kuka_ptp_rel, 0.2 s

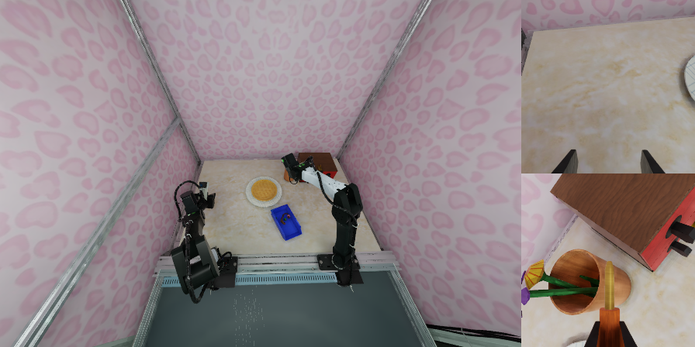R joints 30 114 97 -41 36 78, 478 -146 173, 66 -29 -69, -69 -58 -42, 13. L joints 26 66 30 3 32 18, 334 368 151, 86 -16 -48, -17 -99 1, 42. Camera -134 87 887, 64 -1 -77, -2 -100 -1

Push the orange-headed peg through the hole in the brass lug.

R: PTP_REL {A1 -1.92, A2 2.50, A3 4.18, A4 -4.22, A5 2.02, A6 7.34}
R: GRIP(0.0)
L: GRIP(43.1)
